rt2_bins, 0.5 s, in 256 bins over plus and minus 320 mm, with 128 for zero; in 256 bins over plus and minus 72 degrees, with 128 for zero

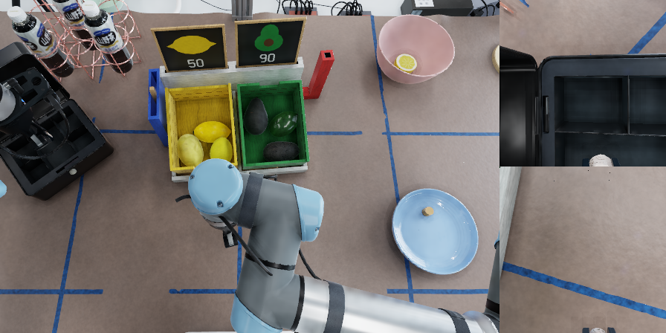R 352 28 46, 0 0 -100, -97 -25 0, 20. L 552 467 74, 9 8 -99, -75 -65 -12, 23. Camera 229 -12 786, 33 -2 -95, -1 -100 2

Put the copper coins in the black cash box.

0 128 128 125 128 128 128 161 128 128 125 128 127 128 144
